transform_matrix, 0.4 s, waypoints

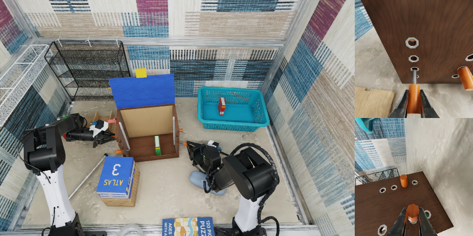R 376 -127 69, 84 46 -28, -30 -2 -95, 17. L 427 234 70, 14 -91 -38, -99 -12 -8, 15. Camera -115 -61 876, 63 -1 -78, -2 -100 0
right matrix: 0.449 -0.302 0.841 0.376 -0.885 -0.023 0.465 -0.127 -0.121 -0.953 -0.278 0.069; gripper: 0.017
left matrix: -0.025 -0.990 0.136 0.427 -0.389 -0.116 -0.914 0.234 0.921 -0.075 -0.382 0.070; gripper: 0.015

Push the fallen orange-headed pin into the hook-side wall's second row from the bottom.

right matrix: 0.447 -0.302 0.842 0.376 -0.886 -0.023 0.463 -0.127 -0.121 -0.953 -0.278 0.069; gripper: 0.000
left matrix: -0.021 -0.991 0.129 0.427 -0.374 -0.112 -0.921 0.232 0.927 -0.068 -0.368 0.070; gripper: 0.000
